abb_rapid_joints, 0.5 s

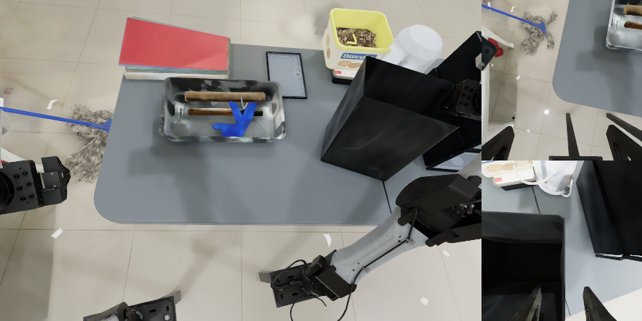R joints -53 120 143 -85 -8 -24, 302 -588 296, 40 -30 -87, -47 -88 8, 44. L joints 14 76 98 -84 5 12, 269 279 318, 49 2 -87, 0 -100 -3, 94. Camera 75 13 724, 38 -17 -91, -21 -97 9
T_ROB_R: MoveAbsJ [-52.8,119.5,143.2,-84.7,-8.2,-24.1], vmax, fine, tool0;
T_ROB_R: g_MoveTo 44.3;
T_ROB_L: MoveAbsJ [13.5,75.5,98.3,-84.0,5.3,12.2], vmax, fine, tool0;
T_ROB_L: g_MoveTo 94.5;

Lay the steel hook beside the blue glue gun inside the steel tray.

T_ROB_R: MoveAbsJ [-54.3,108.0,137.7,-80.8,-8.8,-25.8], vmax, fine, tool0;
T_ROB_R: g_MoveTo 45.5;
T_ROB_L: g_MoveTo 94.6;
